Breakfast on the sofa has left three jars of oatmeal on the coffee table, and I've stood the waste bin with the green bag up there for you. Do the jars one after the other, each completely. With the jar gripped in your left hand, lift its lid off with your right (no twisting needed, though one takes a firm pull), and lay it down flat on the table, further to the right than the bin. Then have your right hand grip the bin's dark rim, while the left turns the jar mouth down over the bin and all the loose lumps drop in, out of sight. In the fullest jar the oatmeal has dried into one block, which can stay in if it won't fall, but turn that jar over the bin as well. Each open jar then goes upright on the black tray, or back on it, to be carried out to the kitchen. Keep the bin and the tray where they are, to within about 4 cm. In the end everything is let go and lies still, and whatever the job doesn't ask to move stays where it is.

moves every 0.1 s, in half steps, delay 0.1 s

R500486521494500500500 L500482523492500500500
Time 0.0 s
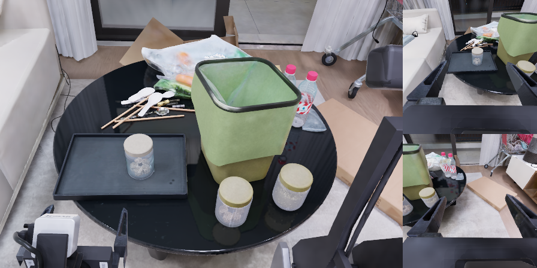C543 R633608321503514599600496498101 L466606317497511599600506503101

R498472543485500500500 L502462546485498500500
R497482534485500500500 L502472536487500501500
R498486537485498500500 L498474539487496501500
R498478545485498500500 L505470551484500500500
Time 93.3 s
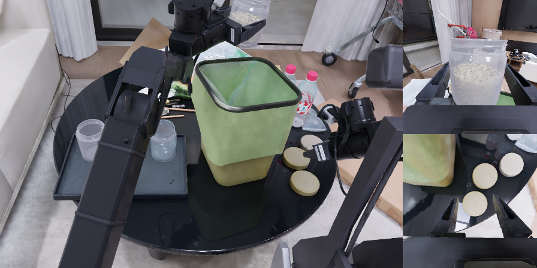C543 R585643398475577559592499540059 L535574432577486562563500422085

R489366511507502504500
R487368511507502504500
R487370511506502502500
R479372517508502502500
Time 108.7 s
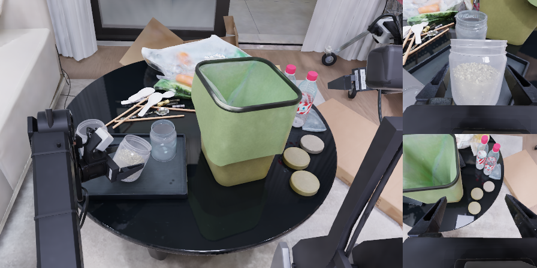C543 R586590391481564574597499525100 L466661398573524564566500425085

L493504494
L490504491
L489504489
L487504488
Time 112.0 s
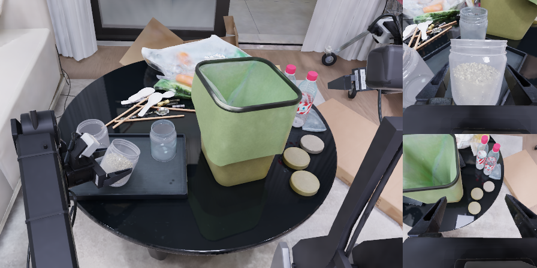C543 R586590391481564574597499525100 L459661394572524565567501425085

L525494513
L523494515
L523494515
L521496514
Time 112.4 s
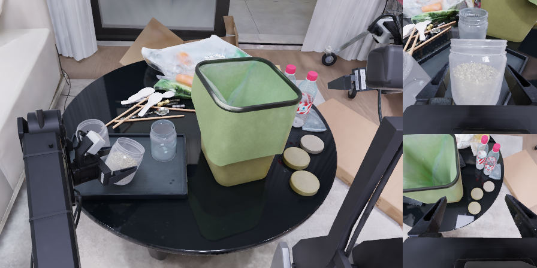C543 R586590391481564574597499525100 L462661395573525564566500425085

L517500513
L518504511
L514504508
L512506503
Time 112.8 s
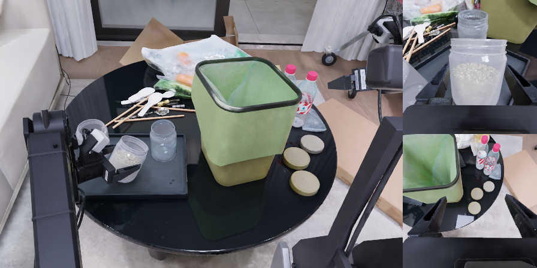C543 R586590391481564574597499525100 L464661397573524564566501425085

L508508502
L508508502
L508508500
L508508500
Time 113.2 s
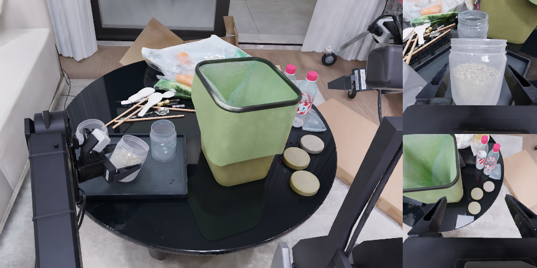C543 R586590391481564574597499525100 L464661397573523564566502425085

L508508500
L508506500
L506506500
L504506499
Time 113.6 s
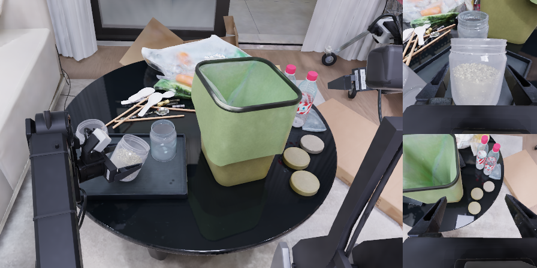C543 R586590391481564574597499525100 L465661398573523564566503425085

L502504499
L503504497
L503504497
L503506497
L503504497
L503504497
L503504497
L503504497
L503504497
L503504497498500499509
L502504499
L502504499
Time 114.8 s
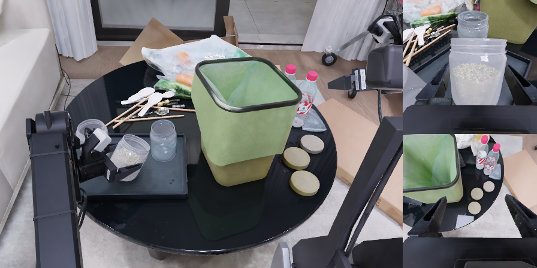C543 R586590391481564574597499525100 L465662398573524564566502425086

hold
L500494500
L495494496
L491494493
L488496490
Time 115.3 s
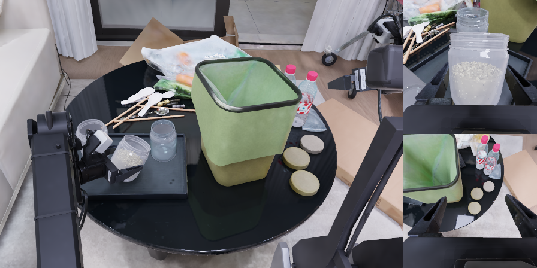C543 R586590391481564574597499525100 L465663397573524564565501424086

L486496490
L484496491
L484496491
L483498493
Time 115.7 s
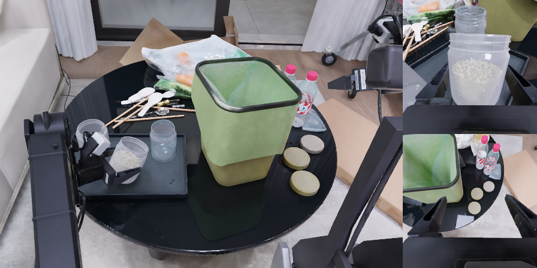C543 R586590391481564574597499525100 L464663395574524563565501424086

L483498493
L483498493
L483496493
L483496493
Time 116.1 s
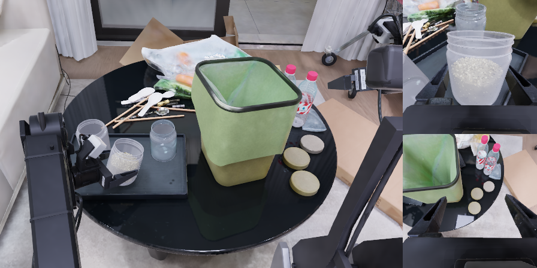C543 R586590391481564574597499525100 L462664394573524563565500424086

L485496494
L485496496
L485496496
L485496496
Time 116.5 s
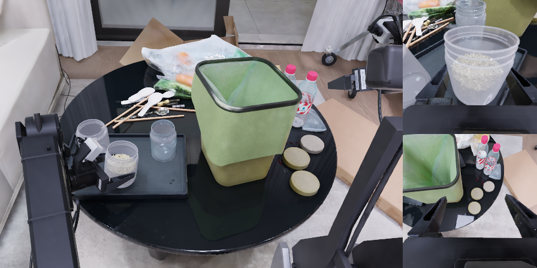C543 R586590391481564574597499525100 L460665392573525563565500424086

L485496496
L488494499
L491490502
L493490504
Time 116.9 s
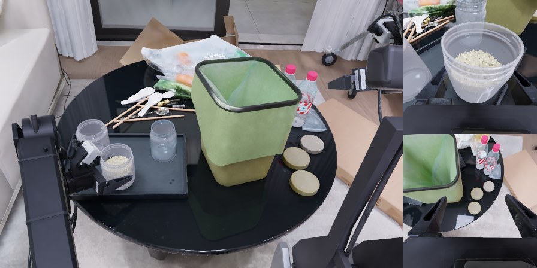C543 R586590391481564574597499525100 L459666391573525563565499424086

L493488504
L493488504
L495488505
L495488505
L495492503
L497494503
L499494502
L501496502
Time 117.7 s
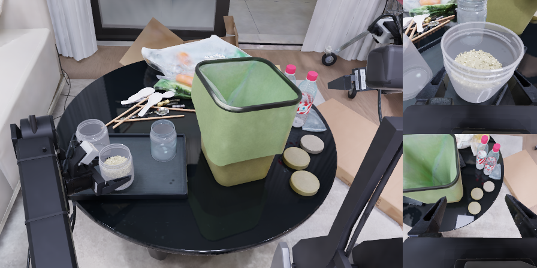C543 R586590391481564574597499525100 L458666391573525564566500425086

L499496502
L499496502
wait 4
L500500500500500500516
L500500500500500500516
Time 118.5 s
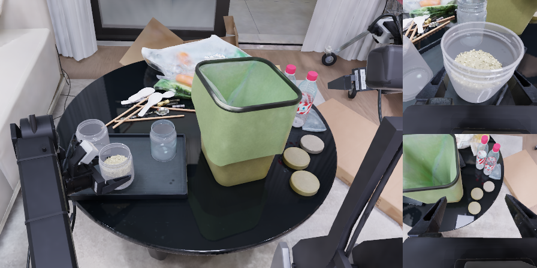C543 R586590391481564574597499525100 L458665391573524564565500424091

L500502500498500499510
L501504498
hold
hold
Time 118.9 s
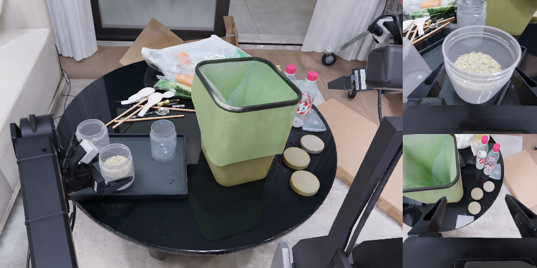C543 R586590391481564574597499525100 L458665391573524564565501424100

hold
L490482491498500501500
L480460482495500505500
L470444479495498505500
L470442479495498505500
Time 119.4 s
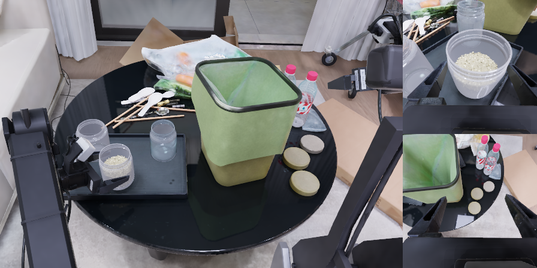C543 R586590391481564574597499525100 L455659389573528563565501424100

L475448478495498505500
L477450479493498504500
L478446483495500505500
L477444487495500505500
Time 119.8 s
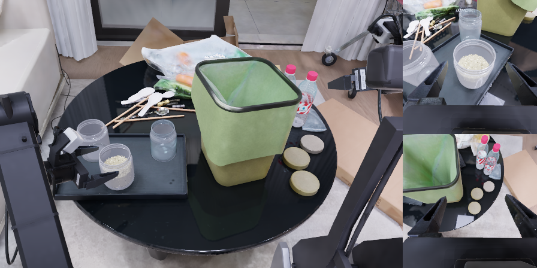C543 R586590391481564574597499525100 L451650383572533561565500424100

L478440490496498505500
L480440490496498505500
L482436489496500507500
L480432490494498507500
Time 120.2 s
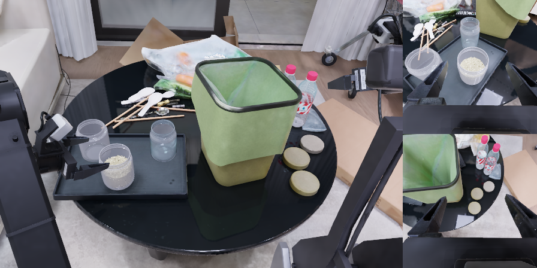C543 R586590391481564574597499525100 L448639380571537560565500424100

L481432493494498507500
L481436493496500507500
L488462497
L491486502
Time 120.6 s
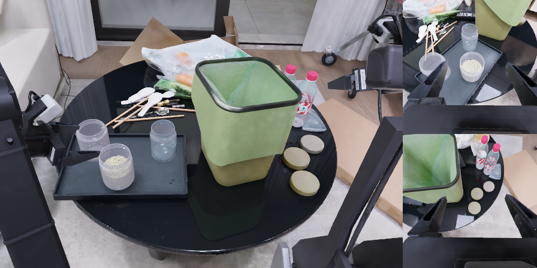C543 R586590391481564574597499525100 L445627379569541559565500424100

hold
hold
hold
hold
hold
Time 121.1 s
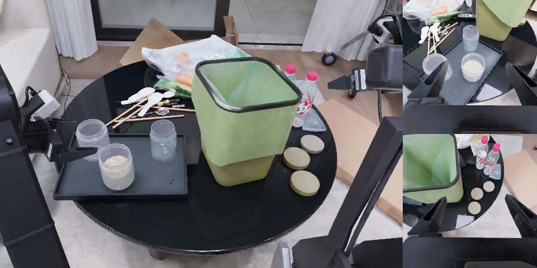C543 R586590391481564574597499525100 L444627379569542559565500424100

hold
hold
hold
hold
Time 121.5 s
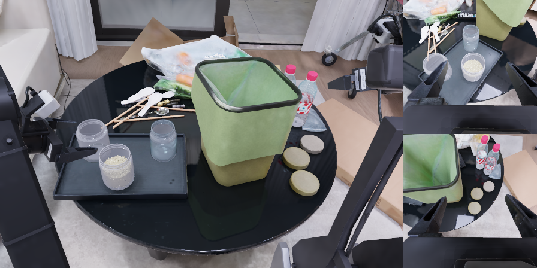C543 R586590391481564574597499525100 L444627379569542559565500424100

hold
hold
hold
hold
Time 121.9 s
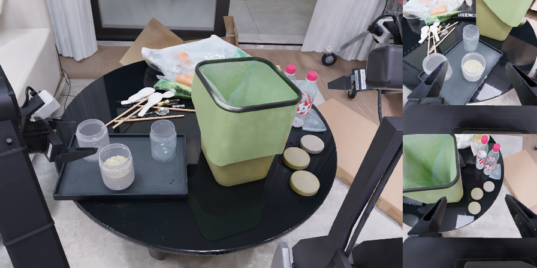C543 R586590391481564574597499525100 L444627379569542559565500424100

hold
hold
hold
hold
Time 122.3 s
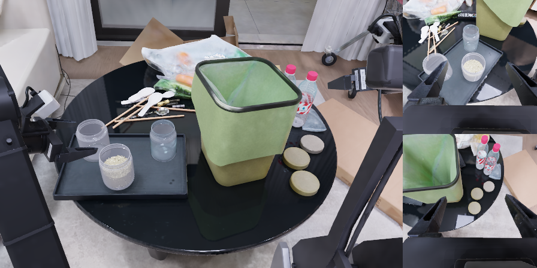C543 R586590391481564574597499525100 L444627379569542559565500424100

done
